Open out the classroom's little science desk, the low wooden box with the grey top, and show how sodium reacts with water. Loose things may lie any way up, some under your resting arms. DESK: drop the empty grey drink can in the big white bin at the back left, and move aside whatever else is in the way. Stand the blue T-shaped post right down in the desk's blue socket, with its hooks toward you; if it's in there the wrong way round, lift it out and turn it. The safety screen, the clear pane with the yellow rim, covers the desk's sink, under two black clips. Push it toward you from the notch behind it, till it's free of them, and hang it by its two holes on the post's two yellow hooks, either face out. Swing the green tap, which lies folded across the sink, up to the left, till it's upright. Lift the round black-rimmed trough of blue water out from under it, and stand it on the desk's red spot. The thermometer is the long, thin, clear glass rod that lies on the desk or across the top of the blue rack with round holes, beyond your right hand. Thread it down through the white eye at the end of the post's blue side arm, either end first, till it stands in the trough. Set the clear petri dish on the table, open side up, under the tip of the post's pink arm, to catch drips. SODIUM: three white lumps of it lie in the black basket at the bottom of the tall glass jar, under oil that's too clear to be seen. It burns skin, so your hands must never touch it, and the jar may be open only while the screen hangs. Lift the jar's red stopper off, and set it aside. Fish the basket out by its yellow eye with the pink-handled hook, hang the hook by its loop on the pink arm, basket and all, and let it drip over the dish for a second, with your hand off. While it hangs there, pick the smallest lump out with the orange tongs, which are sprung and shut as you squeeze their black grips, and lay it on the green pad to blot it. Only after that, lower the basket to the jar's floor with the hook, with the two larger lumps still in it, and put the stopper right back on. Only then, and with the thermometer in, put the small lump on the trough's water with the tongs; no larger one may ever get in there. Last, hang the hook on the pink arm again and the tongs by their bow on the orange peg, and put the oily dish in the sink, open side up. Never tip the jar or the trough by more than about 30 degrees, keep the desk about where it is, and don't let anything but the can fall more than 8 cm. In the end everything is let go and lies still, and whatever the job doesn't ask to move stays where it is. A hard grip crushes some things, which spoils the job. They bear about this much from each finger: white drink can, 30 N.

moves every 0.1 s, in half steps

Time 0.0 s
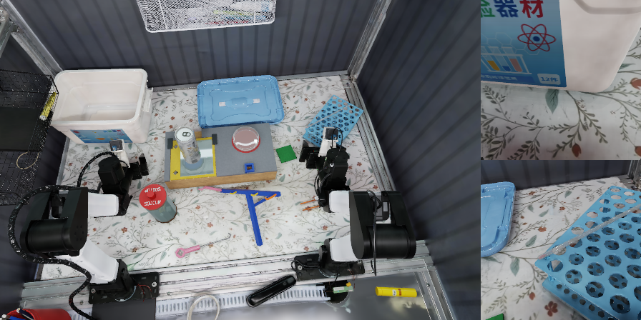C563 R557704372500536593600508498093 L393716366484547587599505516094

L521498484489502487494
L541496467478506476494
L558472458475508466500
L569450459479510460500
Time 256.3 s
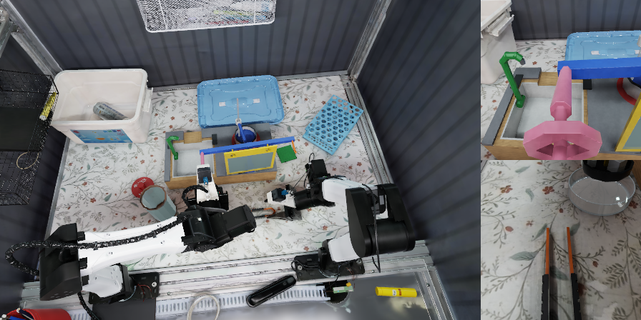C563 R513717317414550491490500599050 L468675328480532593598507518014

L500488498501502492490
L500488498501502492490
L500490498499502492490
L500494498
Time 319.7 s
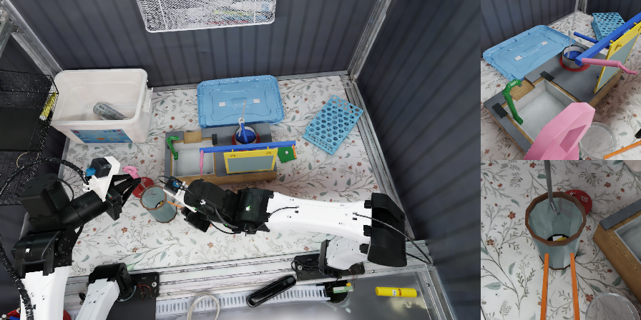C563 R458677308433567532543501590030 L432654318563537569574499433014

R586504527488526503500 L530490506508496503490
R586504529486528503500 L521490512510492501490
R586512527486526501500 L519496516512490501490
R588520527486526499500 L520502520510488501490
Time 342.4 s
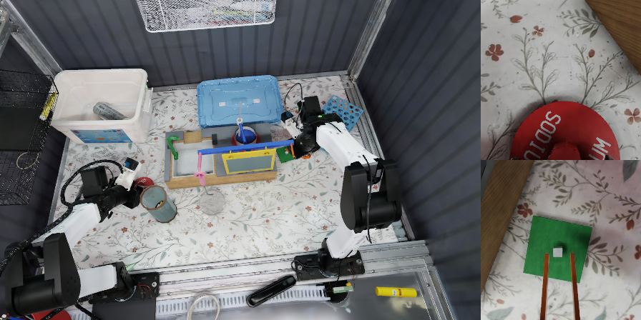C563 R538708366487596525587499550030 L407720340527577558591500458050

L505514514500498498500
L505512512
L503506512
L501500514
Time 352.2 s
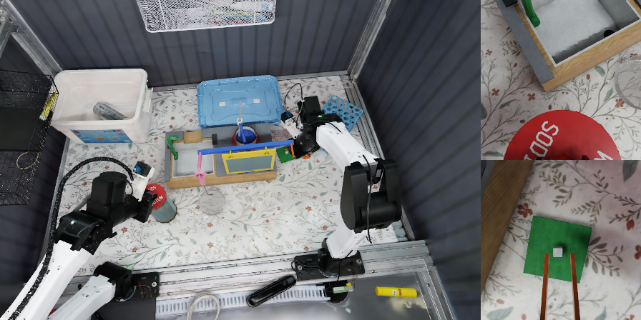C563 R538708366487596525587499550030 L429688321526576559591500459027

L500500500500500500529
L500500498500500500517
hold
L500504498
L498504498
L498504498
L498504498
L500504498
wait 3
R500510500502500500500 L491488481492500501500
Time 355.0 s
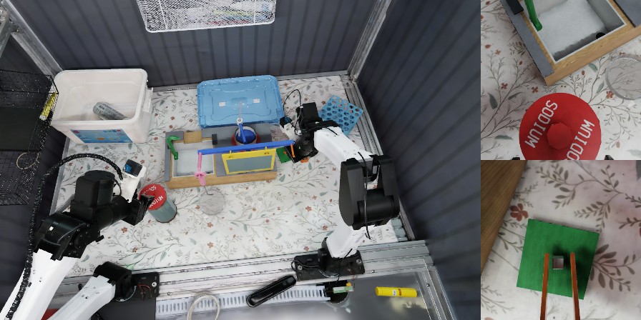C563 R538715367486595526586498551030 L428678316526577558591500459050

R498510496
R498510496
R498510494
R498510494
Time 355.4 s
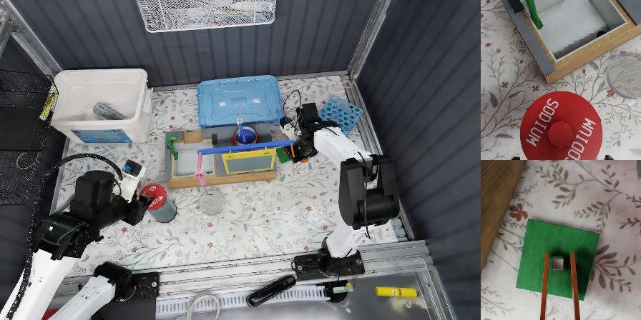C563 R538716366486596526586499551030 L427678316526577558591500459050

R498506496
hold
hold
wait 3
R500500500498500500495
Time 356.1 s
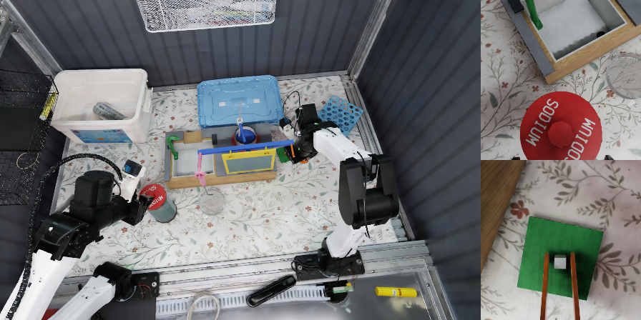C563 R538716366486596526586499551030 L427678316526577558591500459050

R500500500498500500495
hold
hold
hold
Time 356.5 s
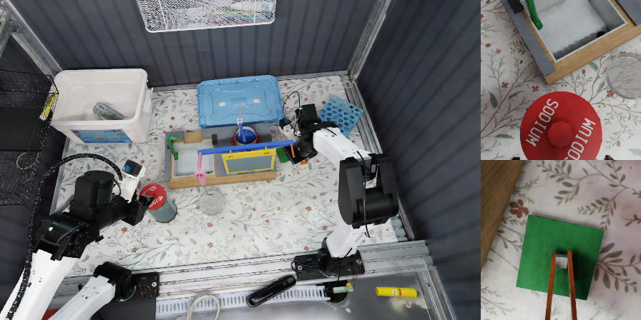C563 R538717366486596525586499551027 L427678316526577558591500459050

hold
hold
hold
hold
hold
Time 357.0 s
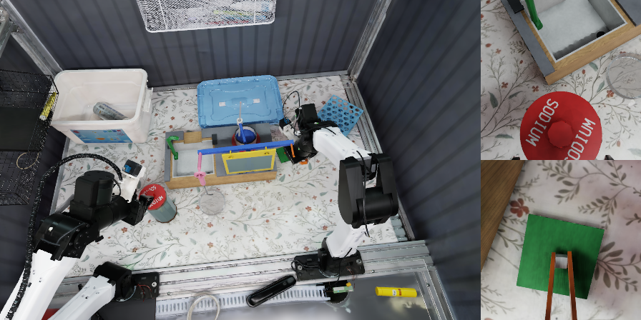C563 R538717366486596524586499551027 L427678316526577558591500459050

hold
hold
R502490496
R505484490498500500500
R510476479
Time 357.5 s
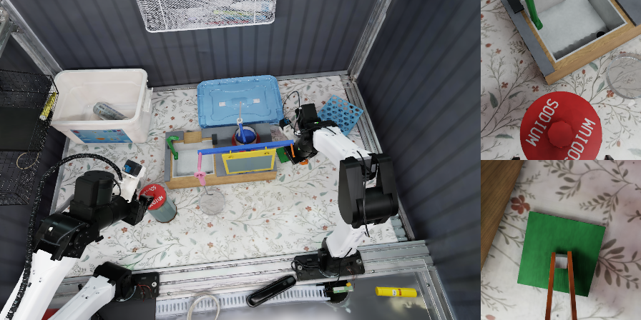C563 R538717365487596523586500551027 L427678316526577558591500459050

R516470473
R523462468504500500500
R525460464506500500500
R523476468
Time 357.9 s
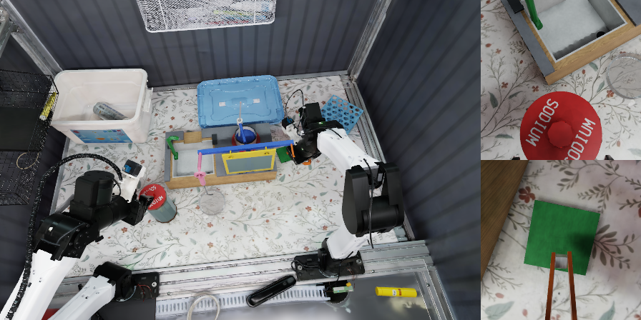C563 R539711362486596525587499550027 L427678316526577558591500459050

R516492473
R510502481
R507506483
R507504485
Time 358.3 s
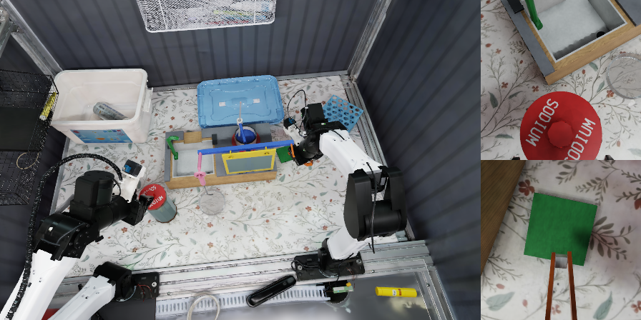C563 R540710361487596525587499550027 L427678316526577558591500459050

R507504487
R507500491
R504494496
R502496500
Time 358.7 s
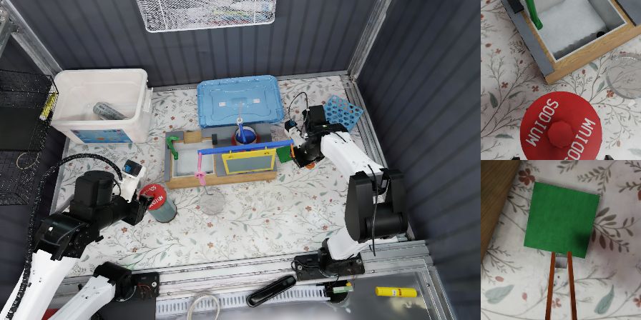C563 R541710359486596524586499551027 L427678316526577558591500459050

hold
hold
hold
R487488507491504507500
R475472512483510515500
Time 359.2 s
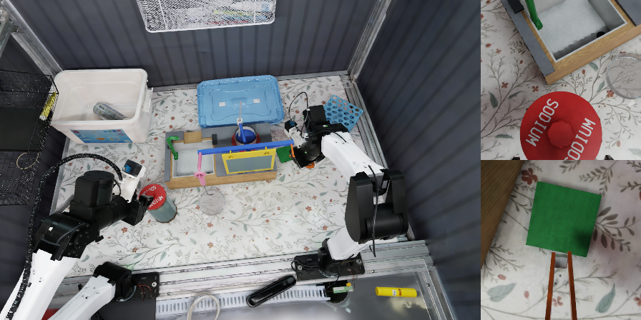C563 R540710359485596523586501551027 L427678316526577558591500459050

R465456533480514520500
R462450547482516521500
R461452541480520520500
R459456533476522520500
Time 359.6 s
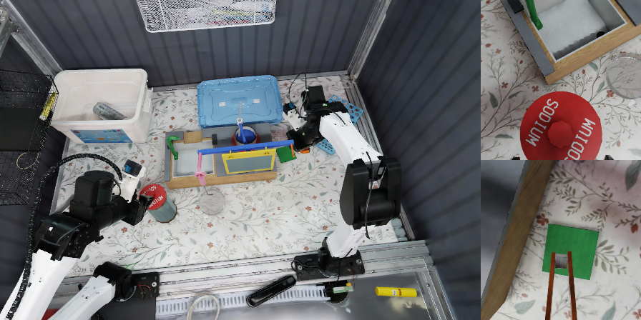C563 R535700368477595520589512544027 L427678316526577558591500459050

R448450524476528520500
R438448517474534520500
R418444501474534518500
R404442492476534518500
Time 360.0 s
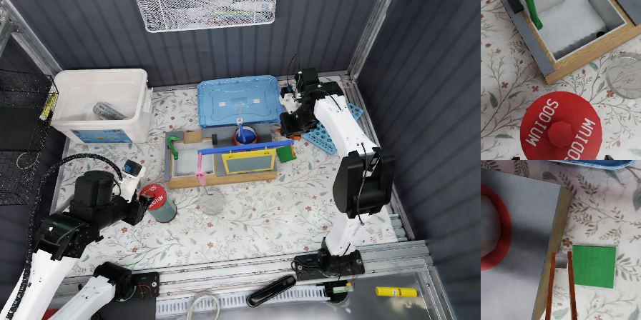C563 R526690373471594518593522531027 L427678316526577558591500459050

R407458484481522513500
R423474484483512509500
R441490489486504505500
R454496494490502503500
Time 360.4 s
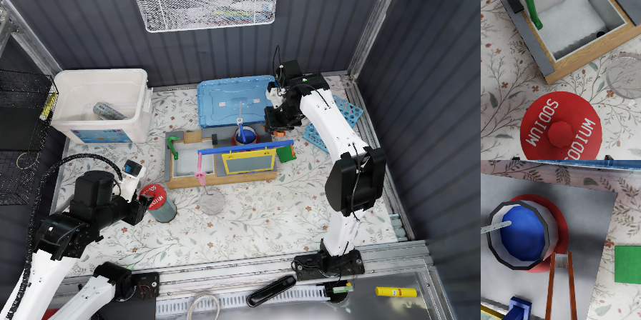C563 R515684371468593515593528526027 L427678316526577558591500459050

R464498497492500503500
R466498499496498504500
R468498503498496502500
R468502503498494502500
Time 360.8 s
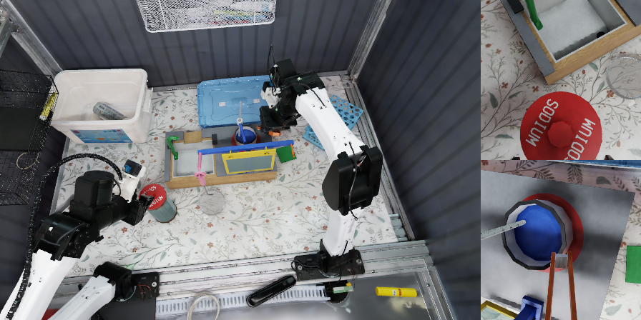C563 R511683371467593514592529527027 L427678316526577558591500459050

R468502503498494502500
R468502503500492502500
R468502503500492502500
R471502506500494502500
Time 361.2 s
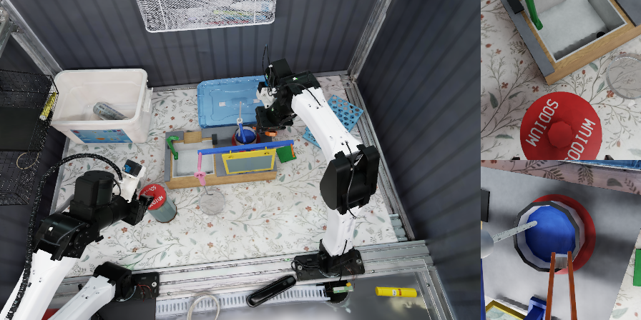C563 R508683370466593513591530529027 L427678316526577558591500459050

R477502506
R483504507
R485504507
R485504507
R485504507
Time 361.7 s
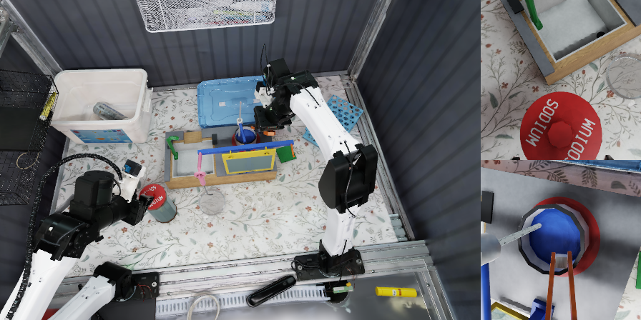C563 R507683371465593513591530530027 L427678316526577558591500459050

R488504503
R492502501
R496498500
hold
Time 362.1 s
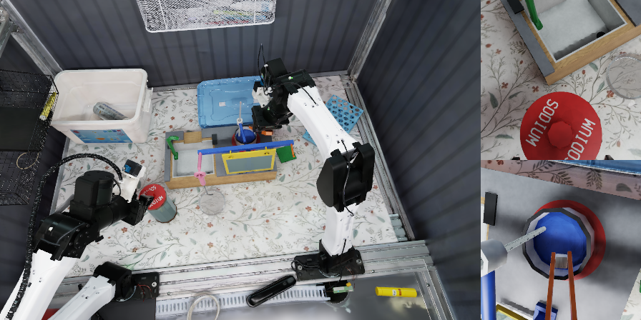C563 R506683371465593512590530531027 L427678316526577558591500459050

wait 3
R496512506502500500500
R489522511504500502500
R489522511
R491530507
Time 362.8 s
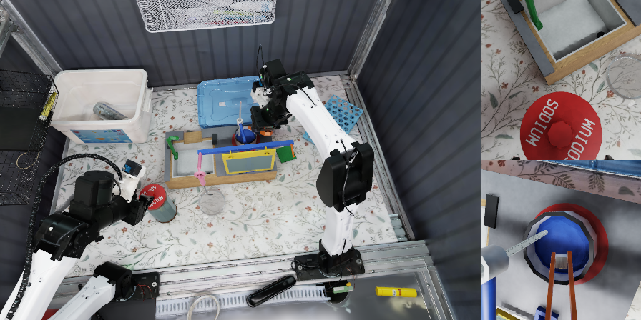C563 R505685372464593513590530532027 L427678316526577558591500459050

R494532505
R494530504
R496526502
R496522504
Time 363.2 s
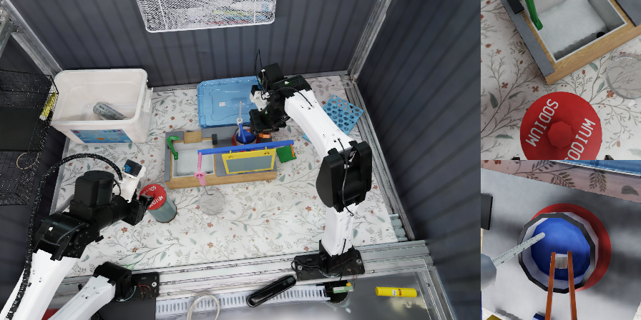C563 R504688372464593512590530532027 L427678316526577558591500459050

R498520502
R498518502500502500500
R500518500
R500518498
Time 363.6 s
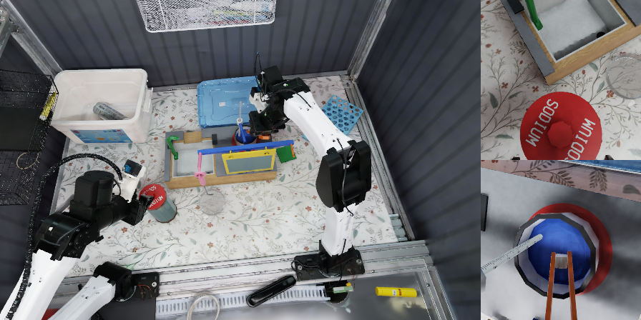C563 R504690372464593512590530532027 L427678316526577558591500459050

R502518498
R500510500
R500504502
R500504500
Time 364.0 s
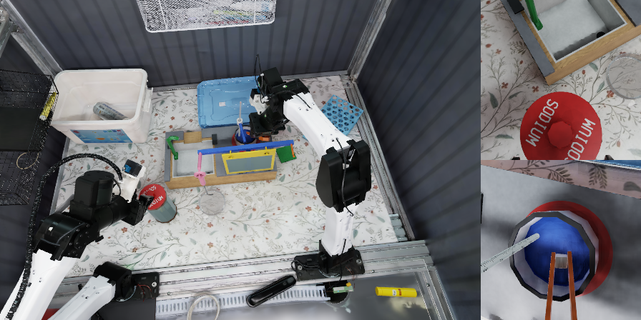C563 R504692371465593511590530531027 L427678316526577558591500459050

R500504500
hold
hold
R502494502
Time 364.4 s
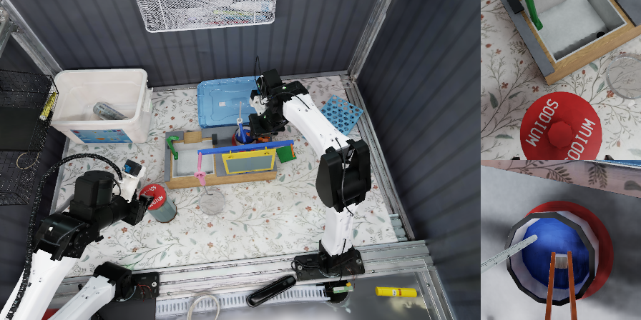C563 R504693371465593511590531531027 L427678316526577558591500459050

R502494500
R502494500
R502494498
R502494498
R502494500
R502494500
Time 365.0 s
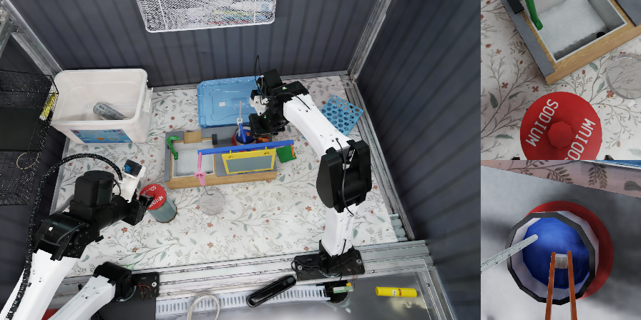C563 R504693371464593512590531531027 L427678316526577558591500459050

R502496500
hold
hold
hold
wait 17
